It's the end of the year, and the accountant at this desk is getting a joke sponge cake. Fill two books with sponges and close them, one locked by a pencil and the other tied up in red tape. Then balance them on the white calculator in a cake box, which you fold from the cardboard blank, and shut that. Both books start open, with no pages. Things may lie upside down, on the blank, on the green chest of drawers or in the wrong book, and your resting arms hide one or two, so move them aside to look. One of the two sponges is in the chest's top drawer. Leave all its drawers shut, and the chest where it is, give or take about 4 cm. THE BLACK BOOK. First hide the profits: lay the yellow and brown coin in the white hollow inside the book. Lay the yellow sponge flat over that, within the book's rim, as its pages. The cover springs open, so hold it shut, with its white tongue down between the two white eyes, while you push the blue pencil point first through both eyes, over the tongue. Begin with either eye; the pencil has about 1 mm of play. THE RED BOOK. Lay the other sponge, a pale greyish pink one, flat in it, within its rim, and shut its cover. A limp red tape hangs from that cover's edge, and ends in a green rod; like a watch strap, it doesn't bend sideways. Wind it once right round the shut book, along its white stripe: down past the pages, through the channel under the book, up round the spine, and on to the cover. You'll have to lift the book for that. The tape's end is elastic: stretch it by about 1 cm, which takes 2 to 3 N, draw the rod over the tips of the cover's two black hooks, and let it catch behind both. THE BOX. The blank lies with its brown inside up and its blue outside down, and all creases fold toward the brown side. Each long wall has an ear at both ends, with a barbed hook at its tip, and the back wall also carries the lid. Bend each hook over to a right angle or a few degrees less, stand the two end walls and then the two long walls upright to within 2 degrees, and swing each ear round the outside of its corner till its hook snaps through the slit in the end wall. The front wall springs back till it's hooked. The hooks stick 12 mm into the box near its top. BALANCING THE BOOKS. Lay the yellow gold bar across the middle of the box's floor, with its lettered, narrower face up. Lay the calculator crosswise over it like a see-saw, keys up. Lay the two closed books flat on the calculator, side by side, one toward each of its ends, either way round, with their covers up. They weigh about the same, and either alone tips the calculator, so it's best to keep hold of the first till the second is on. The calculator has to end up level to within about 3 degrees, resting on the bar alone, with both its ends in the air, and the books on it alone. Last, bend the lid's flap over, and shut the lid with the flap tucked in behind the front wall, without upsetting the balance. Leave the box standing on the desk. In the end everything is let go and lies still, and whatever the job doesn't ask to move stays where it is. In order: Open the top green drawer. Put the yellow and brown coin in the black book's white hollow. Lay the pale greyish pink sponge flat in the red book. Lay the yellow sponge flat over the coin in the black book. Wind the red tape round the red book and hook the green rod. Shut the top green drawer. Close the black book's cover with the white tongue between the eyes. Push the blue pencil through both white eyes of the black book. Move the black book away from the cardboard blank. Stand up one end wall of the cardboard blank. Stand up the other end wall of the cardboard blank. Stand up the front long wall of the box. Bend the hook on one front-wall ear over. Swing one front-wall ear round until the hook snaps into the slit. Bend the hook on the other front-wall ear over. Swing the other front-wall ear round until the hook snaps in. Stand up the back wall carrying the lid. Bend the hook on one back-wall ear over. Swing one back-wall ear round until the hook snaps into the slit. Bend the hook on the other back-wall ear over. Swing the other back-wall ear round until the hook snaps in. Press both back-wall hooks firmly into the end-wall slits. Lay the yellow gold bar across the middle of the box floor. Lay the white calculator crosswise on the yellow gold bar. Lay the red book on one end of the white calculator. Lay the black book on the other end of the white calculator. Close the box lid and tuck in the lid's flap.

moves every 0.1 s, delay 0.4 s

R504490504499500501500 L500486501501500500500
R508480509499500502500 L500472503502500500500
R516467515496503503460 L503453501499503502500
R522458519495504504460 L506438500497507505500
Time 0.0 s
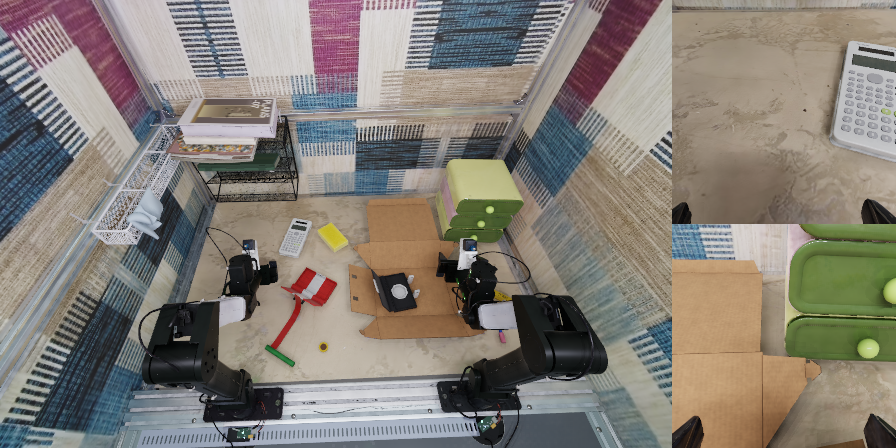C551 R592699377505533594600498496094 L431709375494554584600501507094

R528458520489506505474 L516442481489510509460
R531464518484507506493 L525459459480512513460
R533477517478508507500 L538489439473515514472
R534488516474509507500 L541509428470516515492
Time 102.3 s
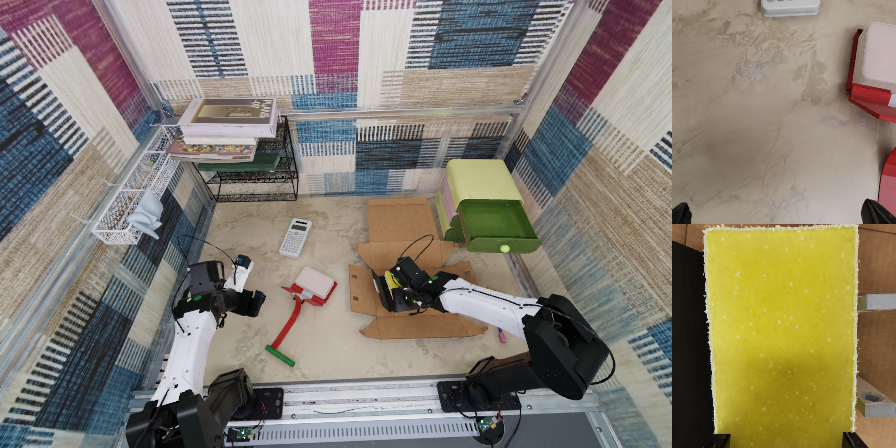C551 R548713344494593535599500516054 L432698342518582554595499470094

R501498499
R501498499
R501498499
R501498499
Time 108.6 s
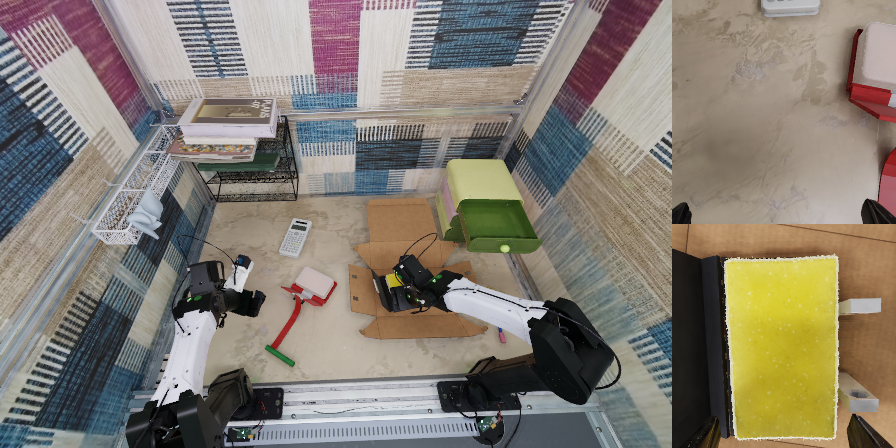C551 R549709345492593537599502516075 L432698342518582554595499470094

R508499490496499498500
R506504493496499498500
R503504495
R502503496
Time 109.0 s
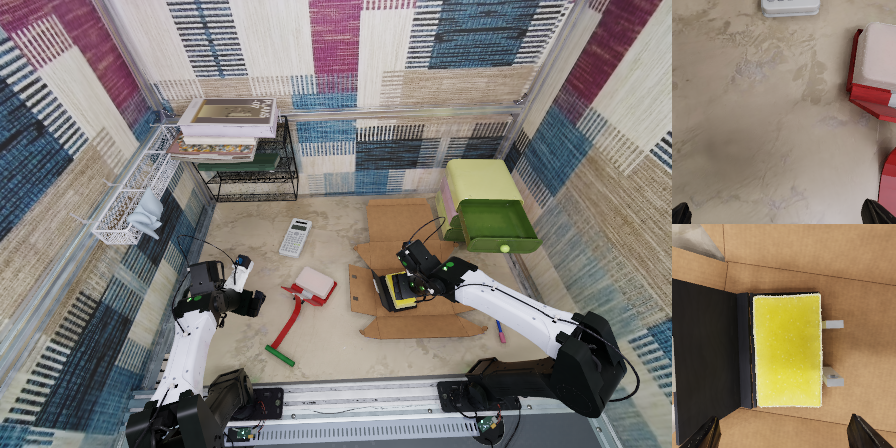C551 R548695346491592539599503516075 L432698342518582554595499470094

R502503495
R502503496
R502503496
R503503496
R502503496
R502503496
R502503495
R502503496
R502503496
R502503496
R502503496
R502503496
R495503492498499498500
R487503488498500497500
R470501483500497500500
R455498481503495503500
R443494477506490507470
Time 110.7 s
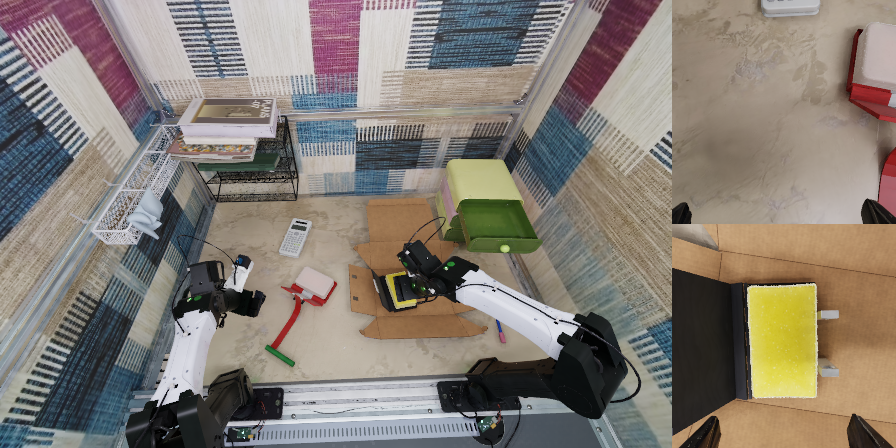C551 R549695345492593537599502516075 L432698342518582554595499470094

R434491476507487510470
R429490475509485511485
R426490474509484512500
R425490474511483513500
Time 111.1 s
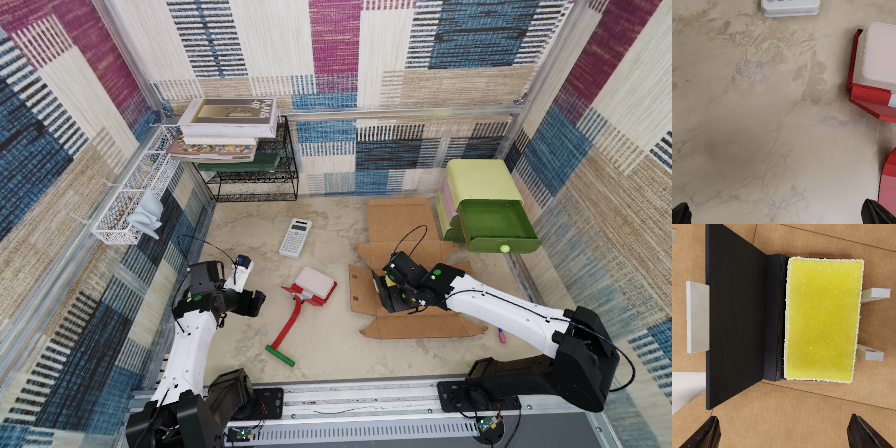C551 R540697337491594534597501525068 L432698342518582554595499470094

R424488474512483513500
R422487474513482514500
R420486473514482514500
R420486473515482514500
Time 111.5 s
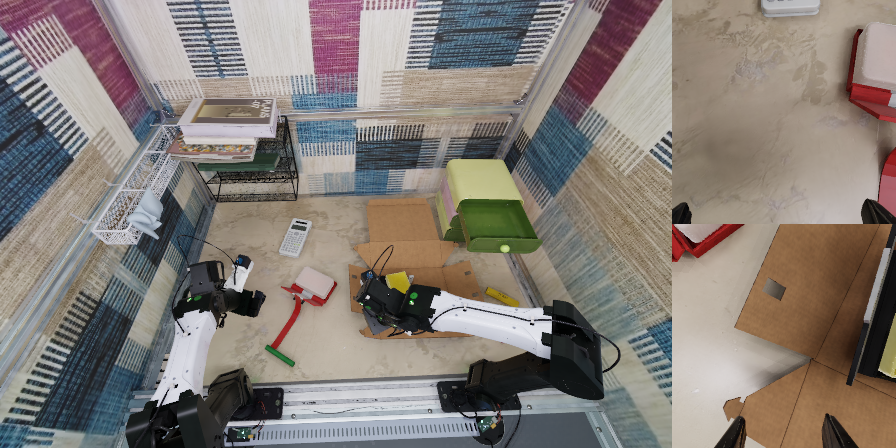C551 R520698325477591534589505546046 L432698342518582554595499470094

R420485472516482514500
R421490472516482515500
R421494472517482515500
R439510478516484513500
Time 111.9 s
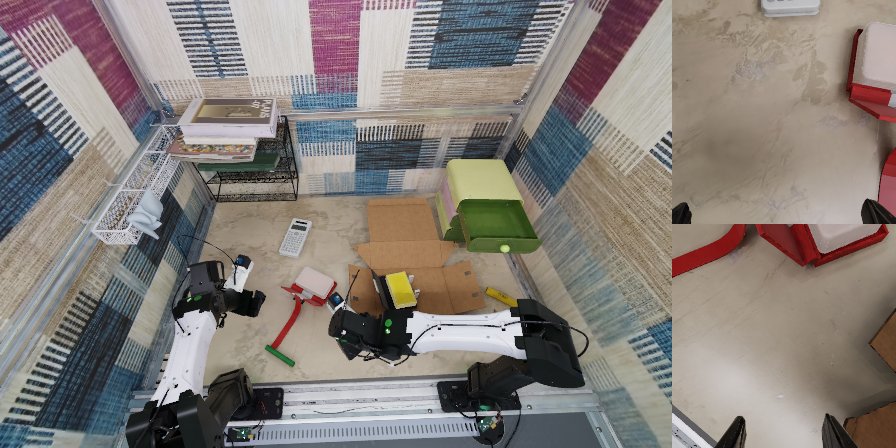C551 R499700313462586535576507565046 L432698342518582554595499470094

R456523484515487511500
R473520494512491510500
R482515499510494508500
R485501501507496508500
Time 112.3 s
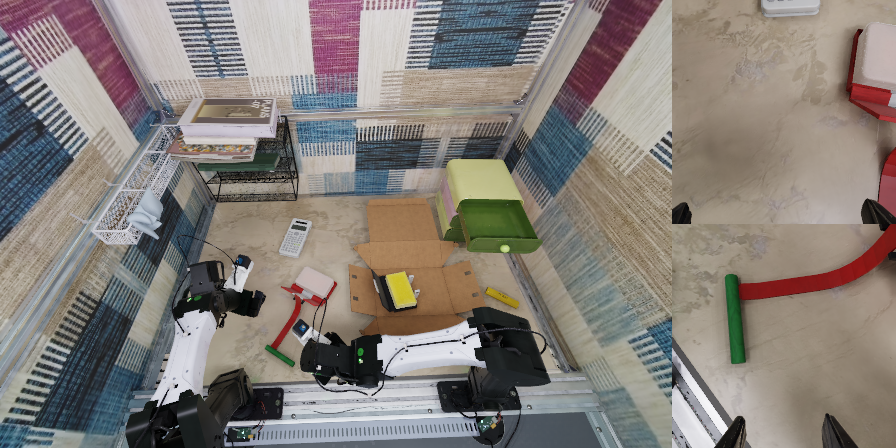C551 R478703301448578535560503580046 L432698342518582554595499470094

R485492501505498508500
R487485500502499508500
R488481500500500508500
R490484499500500507500
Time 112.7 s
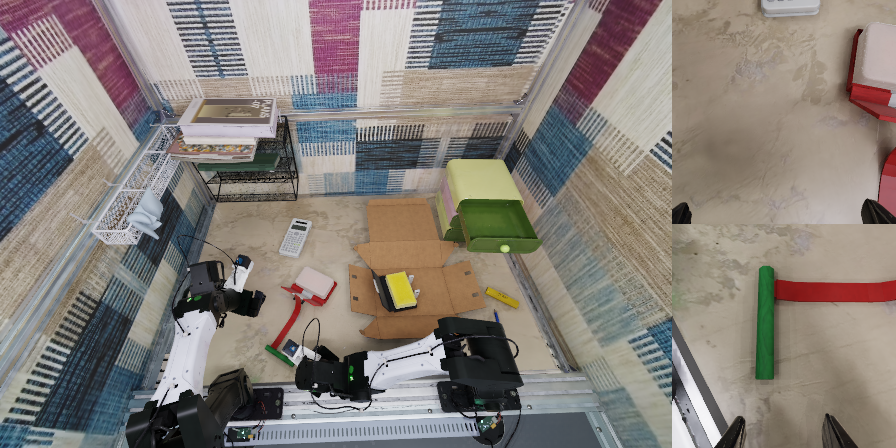C551 R472713298442573537551497586046 L432698342518582554595499470094

R491484499500500506500
R490484499500500506500
R491484499500500506500
R491484499500500506500
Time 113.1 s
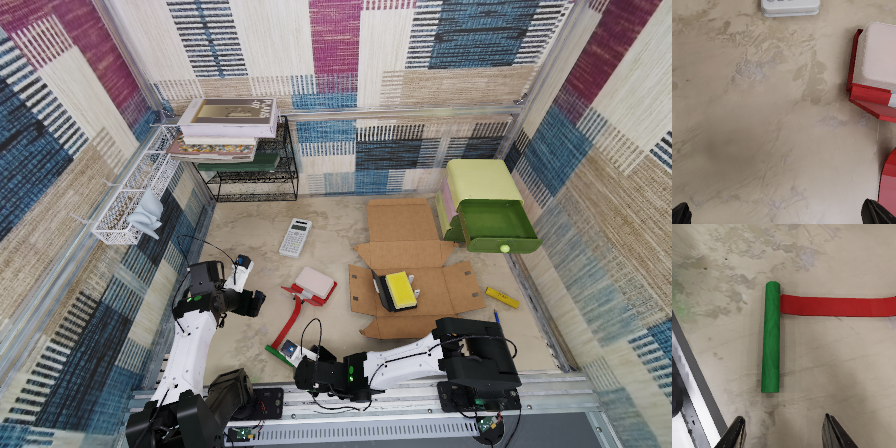C551 R470712299439570537550497587046 L432698342518582554595499470094

R491484499500500506500
R491484499500500506500
R491484499500500506500
R491485499500500506500
R491485499500500506500
R493487499500500505500
R494490499500500504500
R495491499500500503500
R496491499
R496492499
R496492499
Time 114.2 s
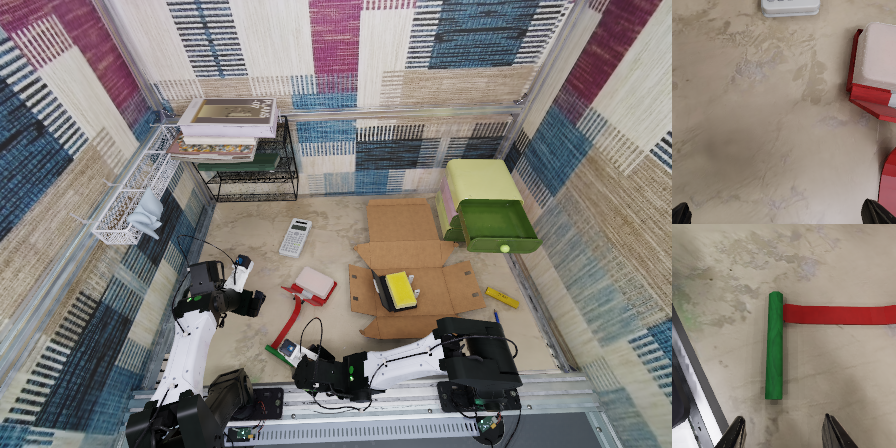C551 R469710299437569537550499587046 L432698342518582554595499470094

R496492499
R496492499
R496492499
R496492499
R497493499
R498495499
R499498500
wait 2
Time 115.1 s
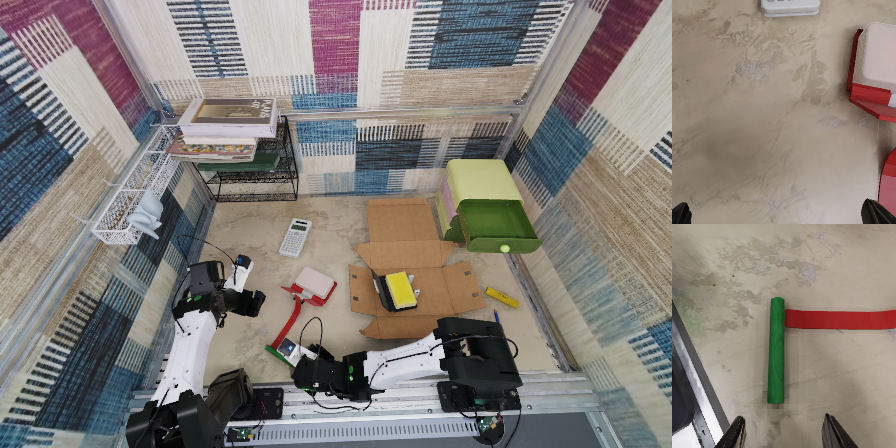C551 R469709299436568537550499587046 L432698342518582554595499470094

R499515499
R499528499500500499500
R500538499500500497500
R499548500500499495500
R499549501500499494500
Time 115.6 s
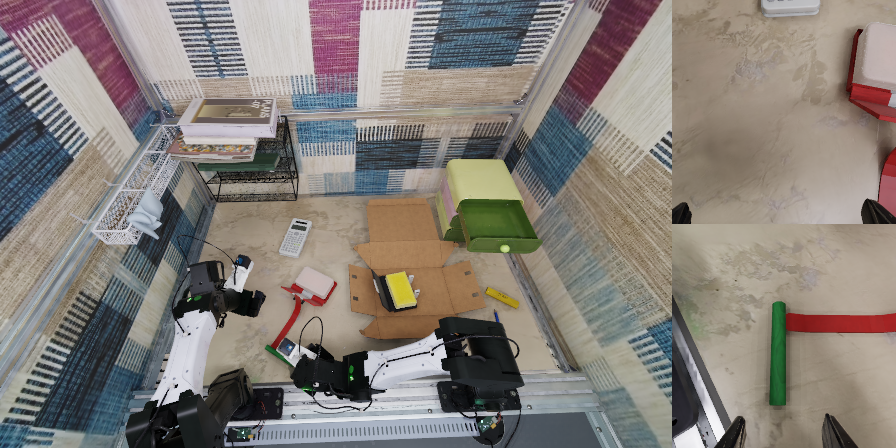C551 R468708299436567537550500587046 L432698342518582554595499470094

R499541501500499495500
R496531503500499497500
R493523505
R491520506499498498500
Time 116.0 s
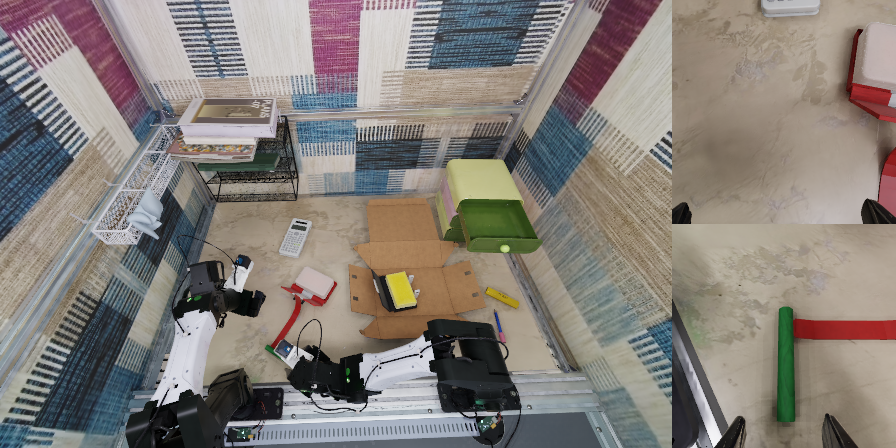C551 R465712298434565537550501587046 L432698342518582554595499470094

R492519505
R495520505499498497500
R499521504500499496500
R502522503500499496500
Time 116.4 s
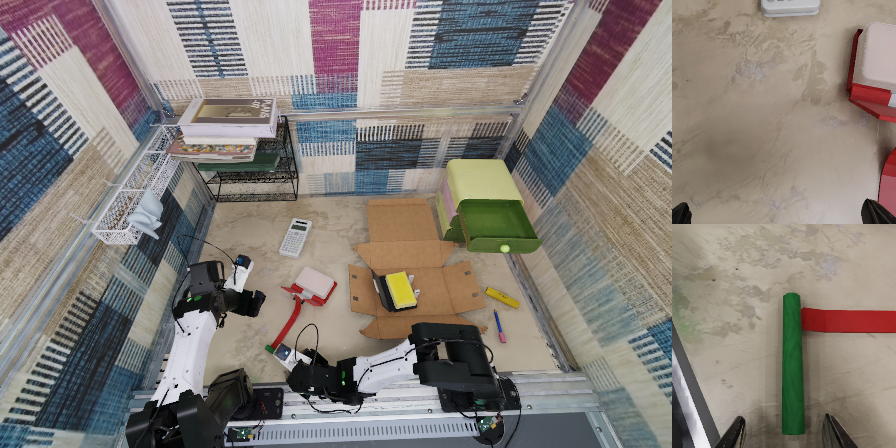C551 R463718298434566536549501587046 L432698342518582554595499470094

R506518503500500496500
R509515503501501496500
R510516503501501495500
R510516504500501495500
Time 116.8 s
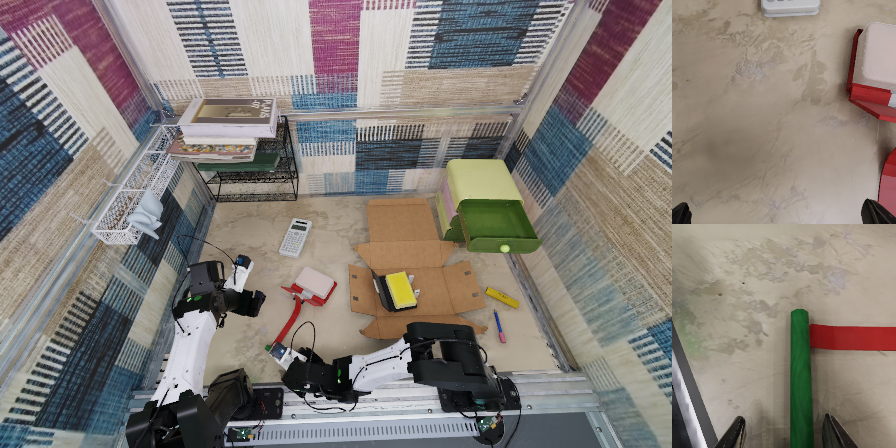C551 R460718299432565535548502588046 L432698342518582554595499470094

R510516505500501495500
R510516505500501495500
R510516505500501495500
R510516505500501495500
R510516504500501495500
R510516504500501495500
R510516504501501495500
R510516504500501495500
R510516505500501495500
R510516505501501495500
R510516505501501495500
R513523505501502493500
R516529507501502491500
R519533507501502490500
R519533507501502490500
R518533506501502490500
R517531506501502491500
R512522505501501493500
R508514504500501496500
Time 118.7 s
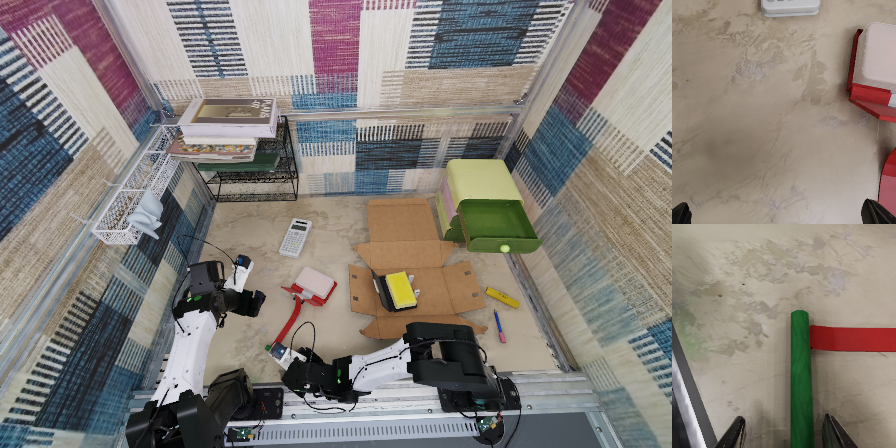C551 R460718299432564536548502588046 L432698342518582554595499470094

R508514504500501496500
R508514504500501496500
R508514504500501496500
R508514504500501496500
R508514503500501496500
R508514502500500496500
R507513502500500496500
R505511502500500497500
R504510501500500497500
R504510500500500497500
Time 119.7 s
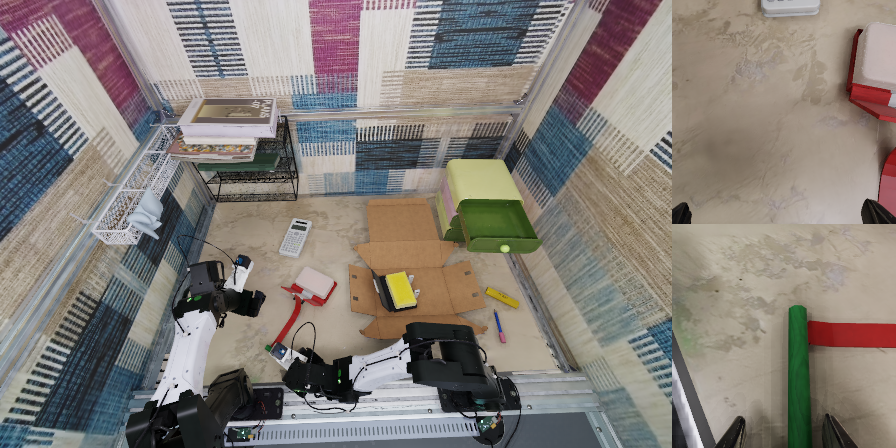C551 R461718299433565536548502587046 L432698342518582554595499470094

R504510500500500497500
R504510501500500497500
R505511501500500497500
R504510501500500497500
R504510500500500497500
R504510500500500497500
R504510501500500497500
R507517501500500495500
R509522501500500493500
R511526501501500492500
R511526501501500493500
R510522501501500493500
R508517501501501495500
R505509501500500497500
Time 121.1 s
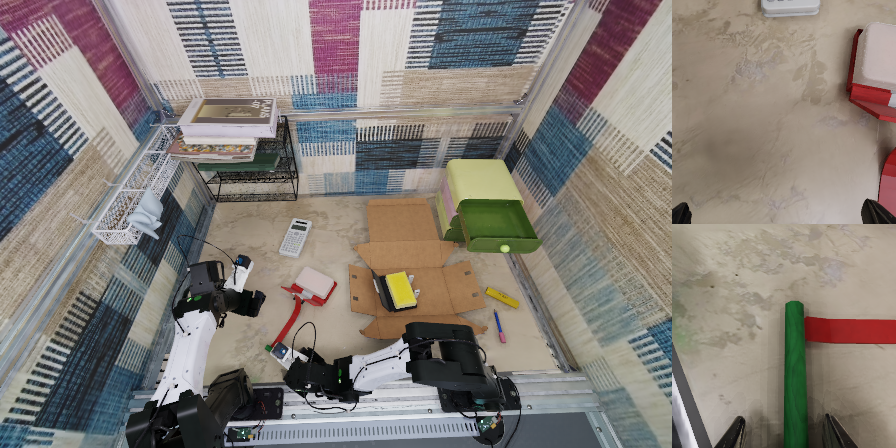C551 R461720299434566536549501587046 L432698342518582554595499470094

R502500502500500499500
R502501502
R502501500
R502501500
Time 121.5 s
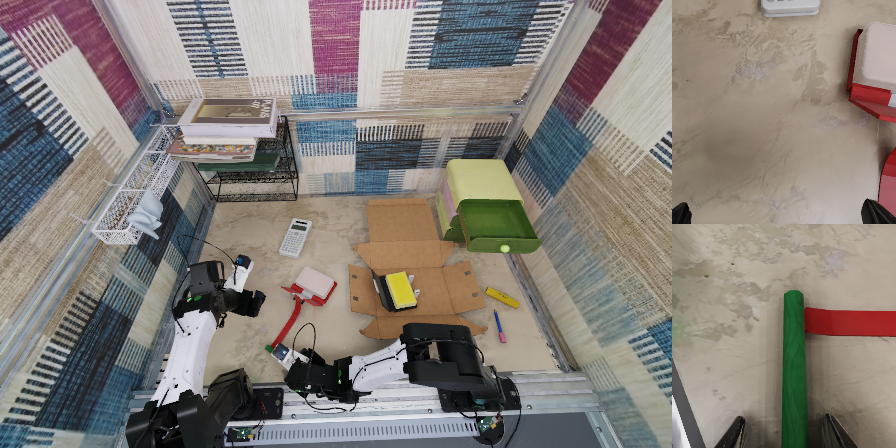C551 R462721299434566536549501587046 L432698342518582554595499470094

R502501501
R502501501
R502501501
R502501501
R502501501
R502501500
R502501500
R502501500
R502501500
R502501500
R502501500500500499460
R502501500500500499460
R502501500500500499476
R501501500500500499488
R501501500500500499488
R501501500500500499488
R501501500
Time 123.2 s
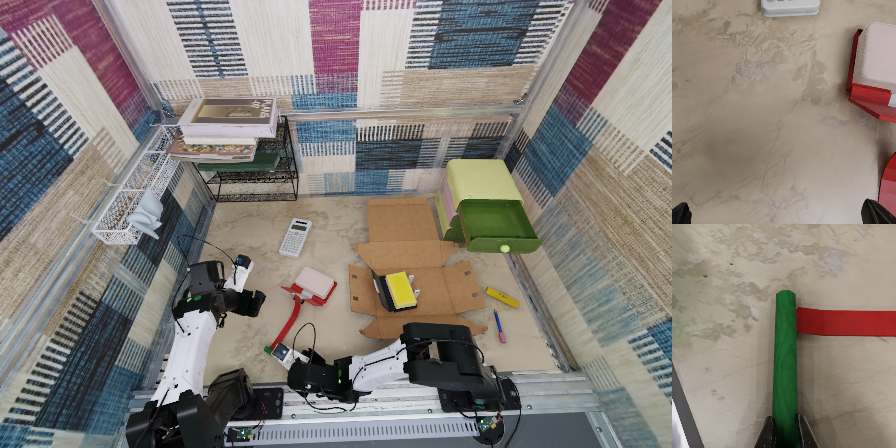C551 R462721299434566536549501587013 L432698342518582554595499470094

hold
hold
hold
hold
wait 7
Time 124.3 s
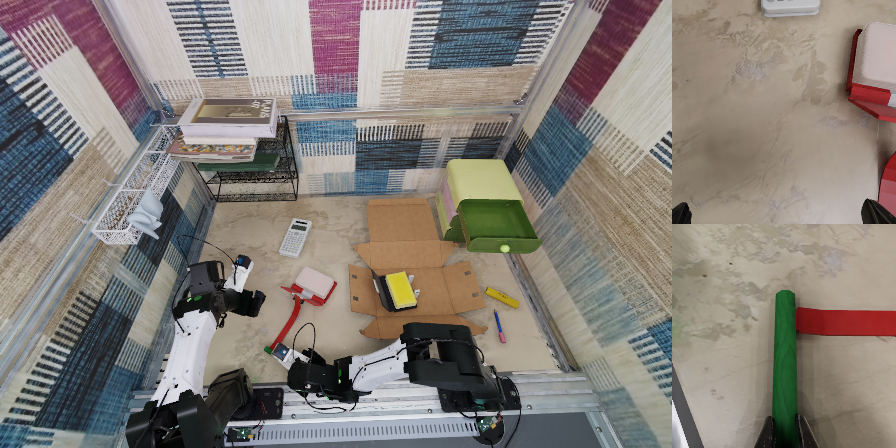C551 R462721299435567536549501587013 L432698342518582554595499470094

hold
R506481507500499500490
R511460515500498500490
R513441521500498502490
R509430524500498505490
R510437524500497504490
R511447524500497502490
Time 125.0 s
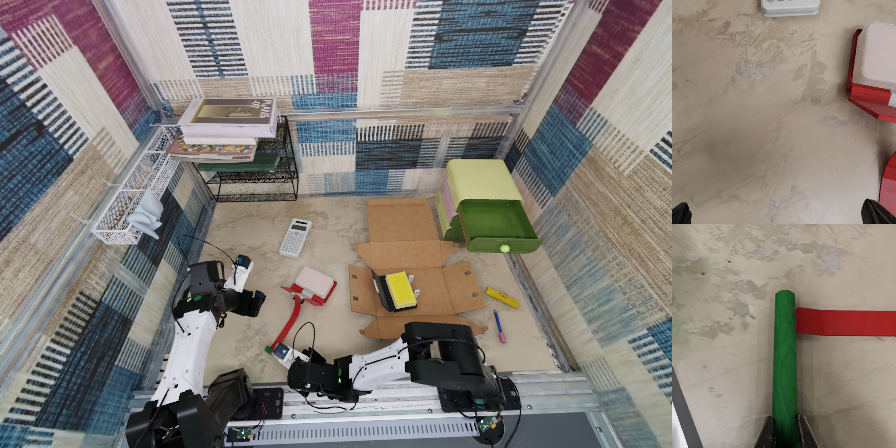C551 R463720300436568536549500587013 L432698342518582554595499470094

R514455528500496502490
R516458532500496502490
R516464533500496503490
R514468532501496503490
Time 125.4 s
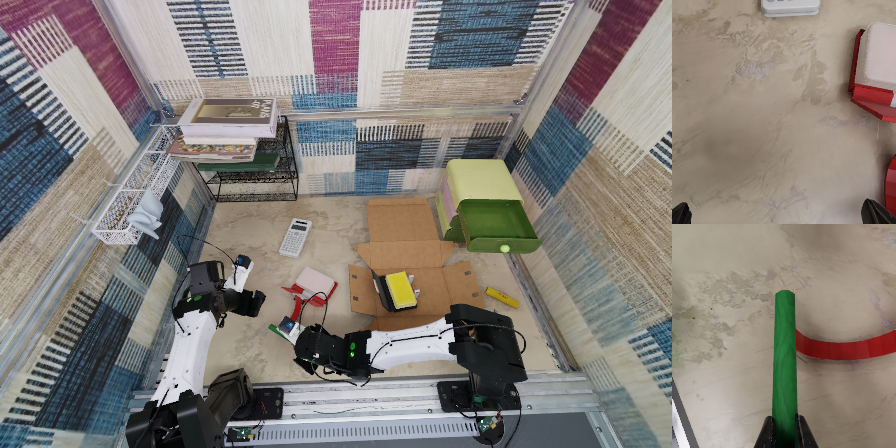C551 R469700310435567537550501587013 L432698342518582554595499470094

R509473525501495504490
R507476525501494504490
R507475528501493505490
R505475527502493506490
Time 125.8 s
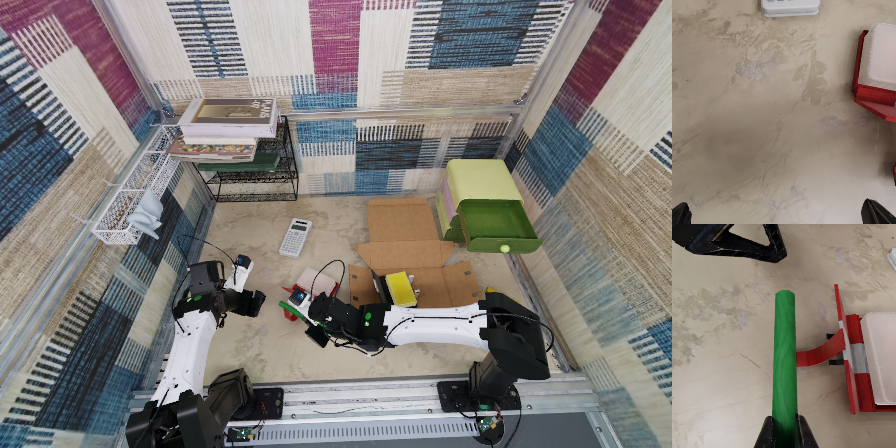C551 R476690323437568537550500586013 L432698342518582554595499470094

R504480530502492505490
R503486531502491504490
R501491530501491504490
R500496532501489504490
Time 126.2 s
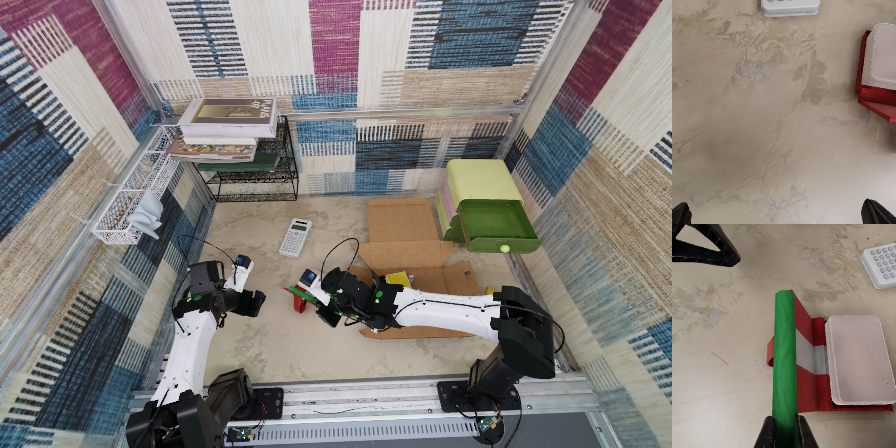C551 R483687333438570535549501587013 L432698342518582554595499470094

R499501535500488504490
R497502533500488504490
R497498534501488504490
R497494534502487505490
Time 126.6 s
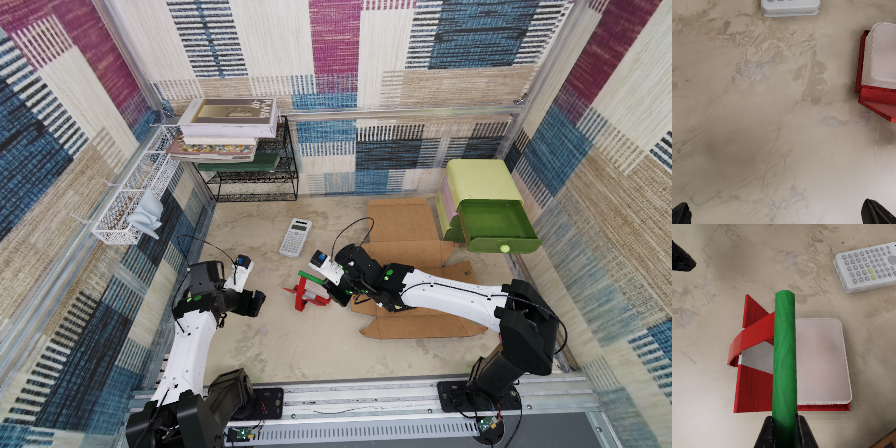C551 R488685344437570532547501588013 L432698342518582554595499470094

R497493532503488506490
R496496533502487506490
R497499537502487505490
R494500531502488505490
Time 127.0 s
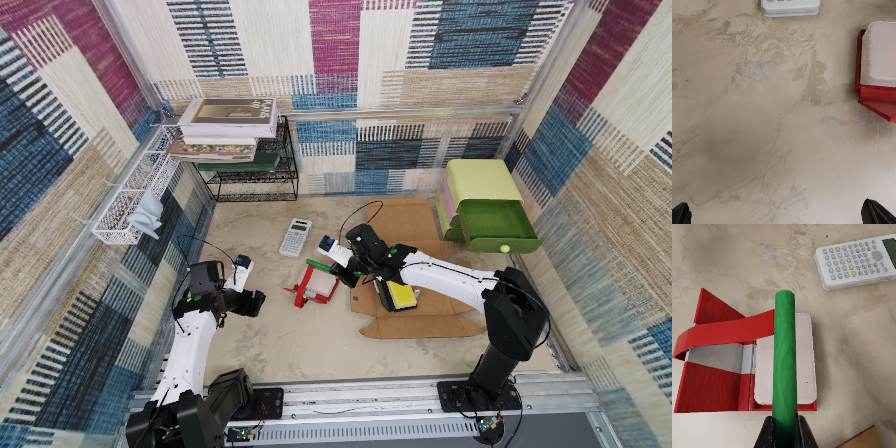C551 R493687357436572527542504591013 L432698342518582554595499470094

R493502531502488505490
R492503531501488505490
R490505533501488504490
R489507532501488504490
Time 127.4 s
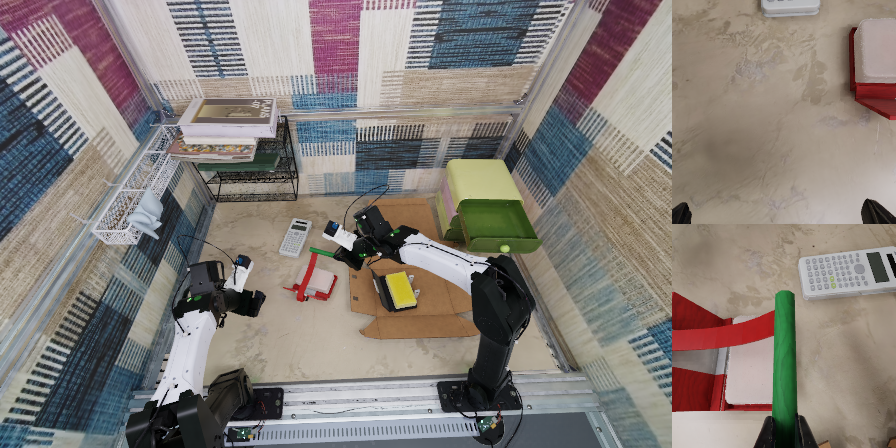C551 R496687369433571522535504594013 L432698342518582554595499470094

R491508529501489504490
R490508527501489504490
R490508524501490504490
R490509522500490504490
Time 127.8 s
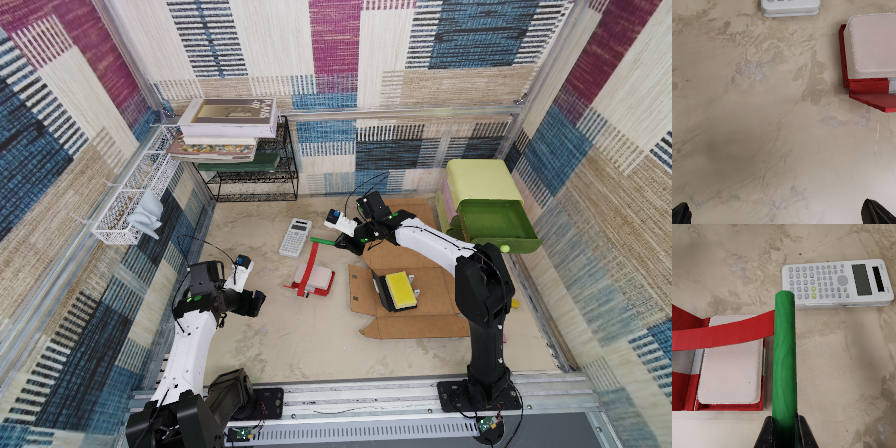C551 R496688380431570517528505596013 L432698342518582554595499470094

R490509519500491504490
R491509518500492504490
R492510515499492504490
R492510514499493504490
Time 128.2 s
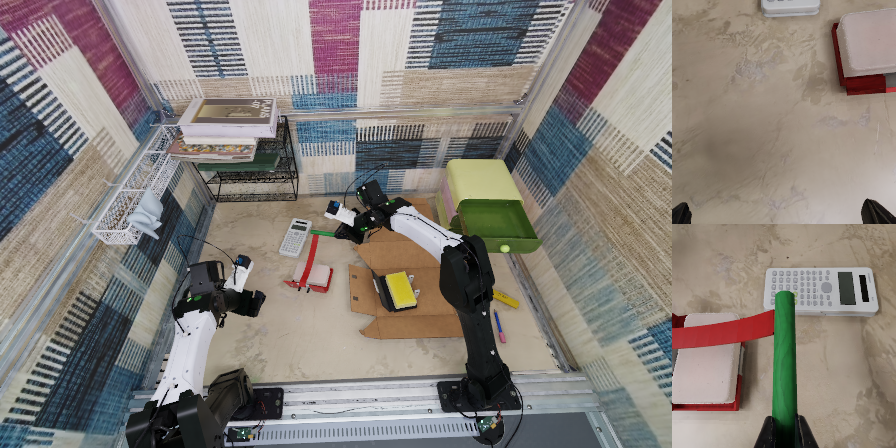C551 R496689390429570512521504598013 L432698342518582554595499470094

R492510512499493504490
R492510510499494503490
R492510509499494503490
R493511508498494503490
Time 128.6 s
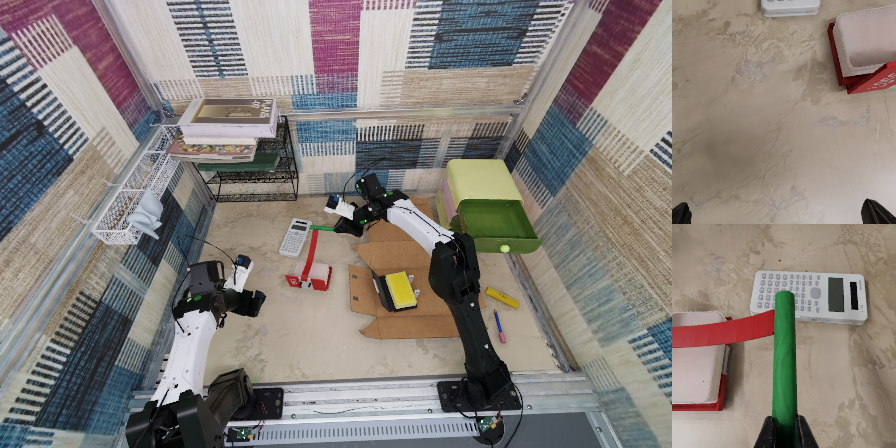C551 R495691396428569509516504599013 L432698342518582554595499470094

R494511505498495503490
R494512501497496503490
R494511497497497503490
R493503499500498503490
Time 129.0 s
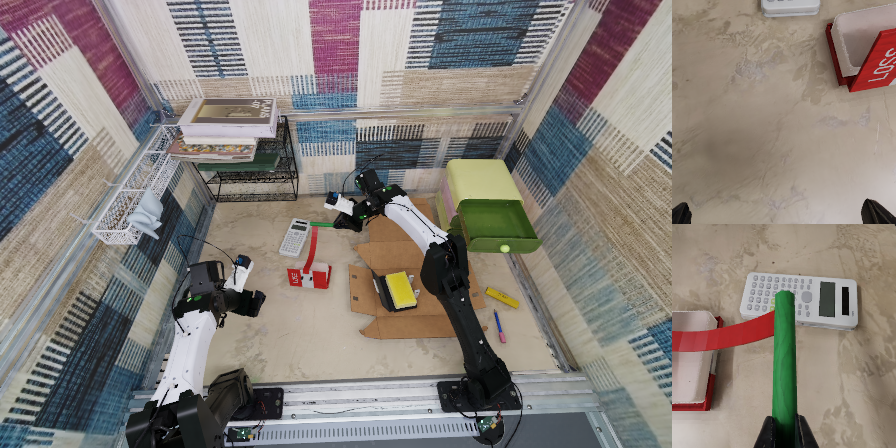C551 R494691401428569507513503599013 L432698342518582554595499470094

R492496501502498503490
R493496502502499503490
R494495503503499503490
R494498503502499503490
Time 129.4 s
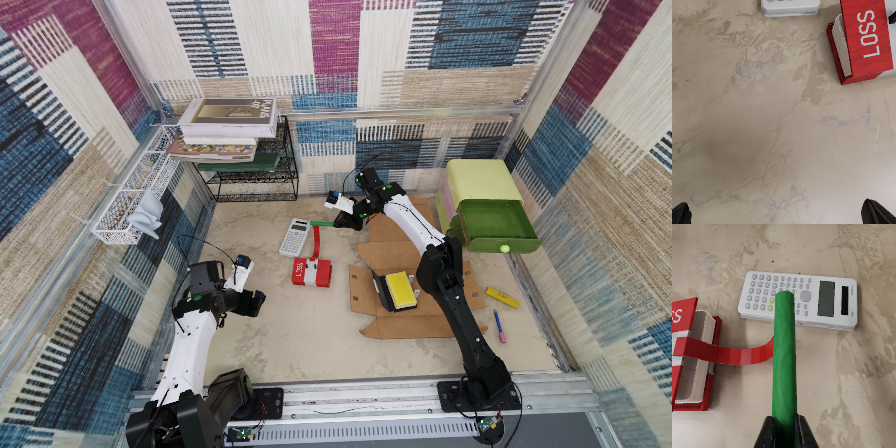C551 R495692402428569505512505599013 L432698342518582554595499470094

R494498504502499503490
R495498504502499503490
R495498504502499503490
R494499504502499503490
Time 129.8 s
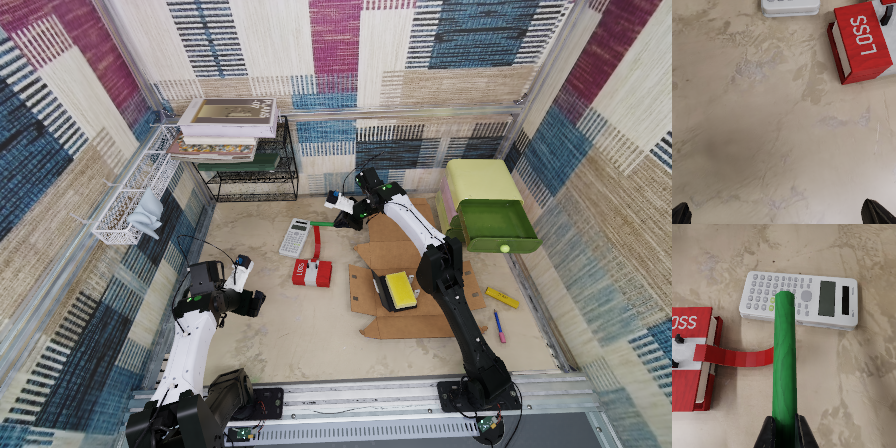C551 R495691402428569505512505599013 L432698342518582554595499470094

R494500503502499503490
R494499503502499503490
R494500504502499503490
R494499504503499503490
R494499504503499503490
R494499504502499503490
R494497504503499503490
R494496504503499504490
R494496504503499504490
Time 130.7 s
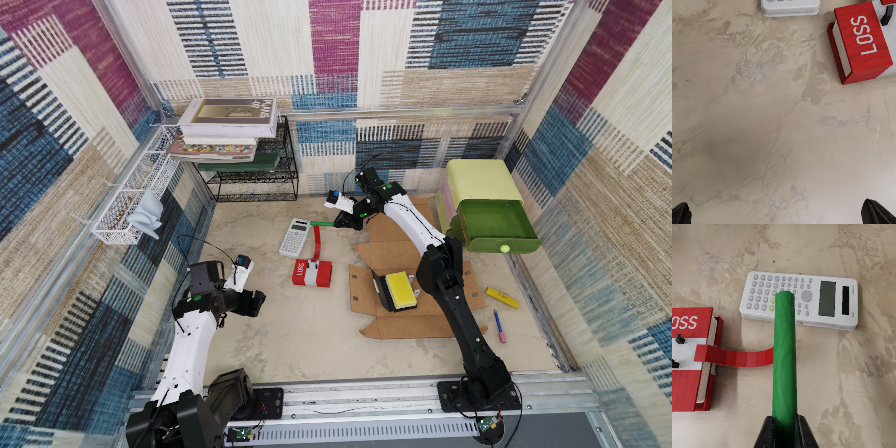C551 R495691401428569505512505599013 L432698342518582554595499470094

R494496504503499504490
R494493505504499504490
R494492505504499504490
R494492505504499504490
R494492505504499504490 L503500504499504502500
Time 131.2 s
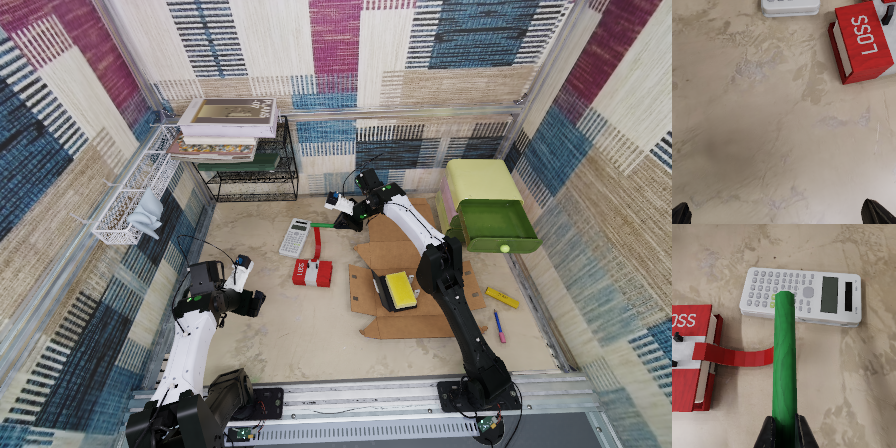C551 R495693401428569504512506599013 L432698342518582554595499470094

R494491505504499504490 L506501507497509504500
R494492505504499504490 L510503513495516506500
R494492504504499504490 L513503517494522508500
R494492504504499504490 L518504521494529507500
R494492504503499504490 L523505521494534507500
R495490504503499504490 L525506522495537505500
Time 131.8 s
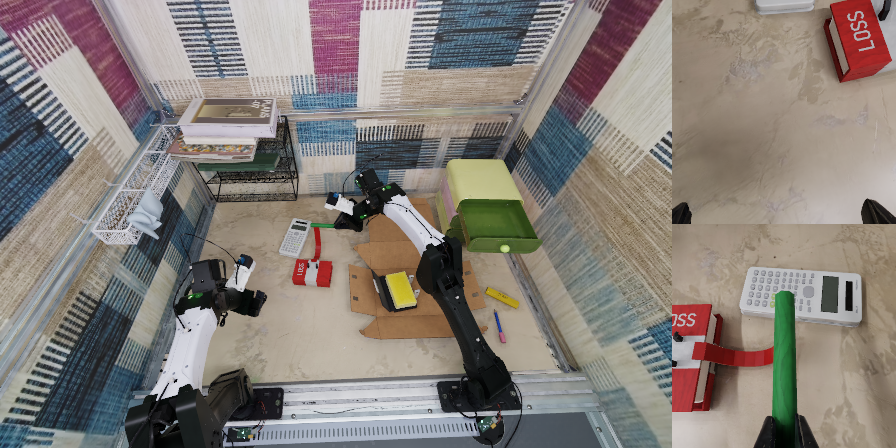C551 R495693401428569504512506599013 L433699343520584551594499466094

R495490504503499504490 L528506520495539503500
R494491503503499503490 L528507519496540501500
R494492502503499503490 L528507518496541500500
R495493502502499503490 L529507516496541498500
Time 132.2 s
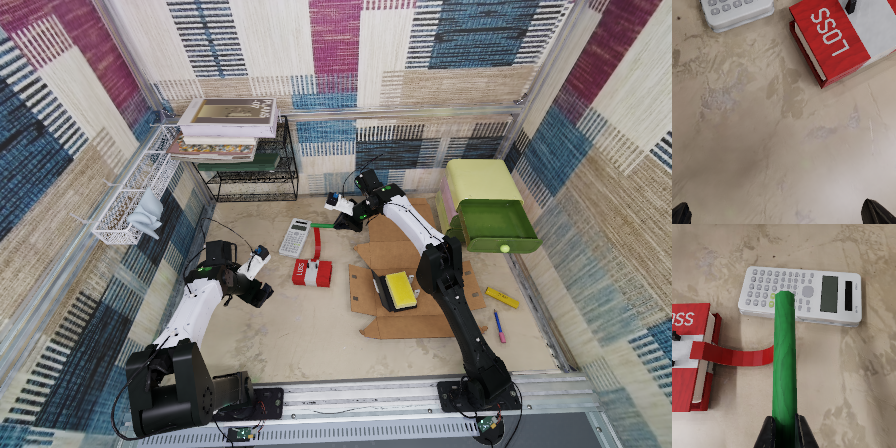C551 R495693402428569505512506599013 L438701351526588539581501442094

R495495503502499503490 L529507515496542496500
R495495502502499503490 L529508513497542494500
R495495503502499503490 L529508511496541492500
R495495502502499503490 L527507506496537491500
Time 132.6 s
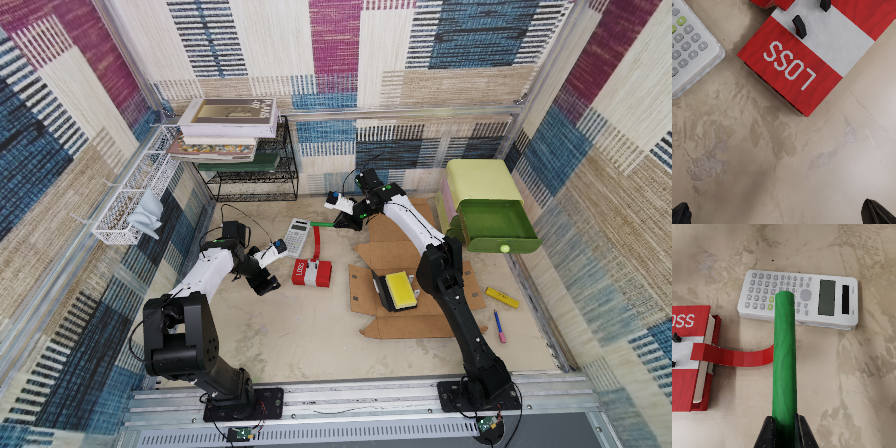C551 R495692402428569505512505599013 L445703361535591524554501416094

R495495502502499503490 L525506502496533491500
R495496502502499503490 L520503495496525492500
R495496502502499503490 L516502492495519492500
R495496502502499503490 L511501488495512494500
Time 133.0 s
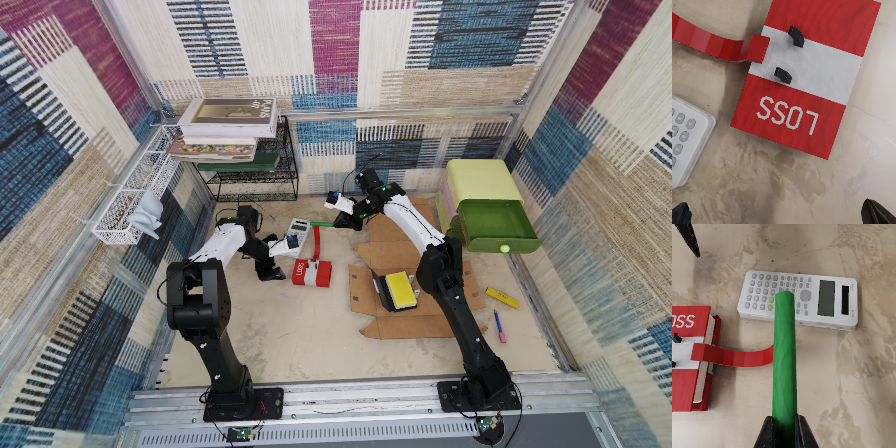C551 R495692402427569505512505599013 L452706371543590509518501402094

R495496502502499503490 L509501488494508495500
R495496502502499503490 L505500488495504497500
R496496502502499503490 L502499490496502498500
R496495501501499503490 L502500491496501499500
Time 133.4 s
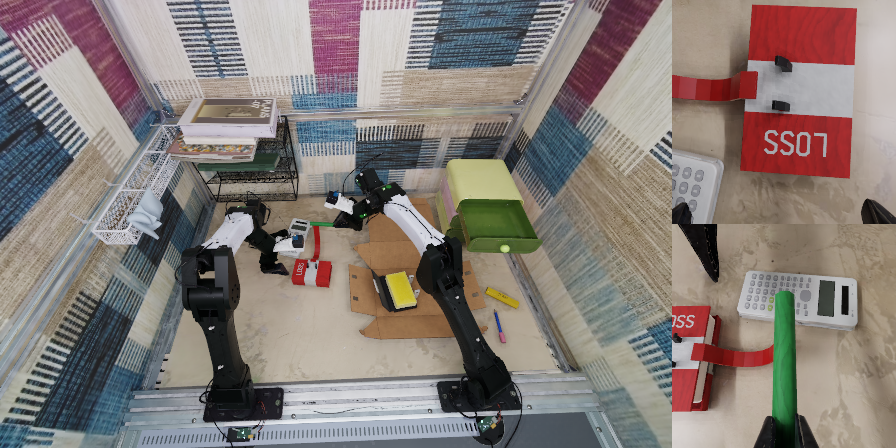C551 R495692402427569505512505599013 L457707375548588499494502400094

R497495500 L502500491496501499500
R497494500 L502500491496500499500
R497494500 L502500491496500498500
R498494500 L502500491496500498500
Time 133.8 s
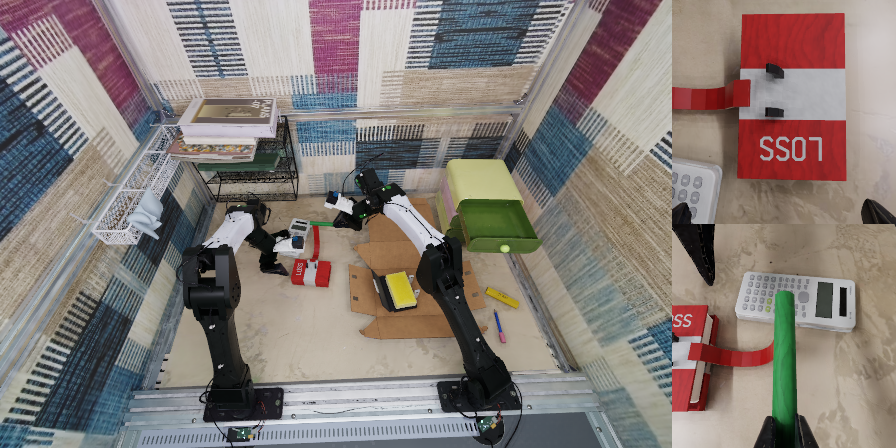C551 R494692402427568506512504599013 L457707375548587498491503400094

R498494500 L502500491496501499500
R498494500 L503500491496501499500
R498494500 L502500491496501498500
R498494500 L502500491496500499500
R498494500 L502500491496500499500
R498494500 L502500491496501498500
R498494500 L502500491496501498500
R498494500 L502500491496500499500
R498494500 L508510490495501499500
R498494500 L512519489494500499500
R498494500 L515524488493501499500
R498494500 L516525489493500499500
R498494500 L514523492494500499500
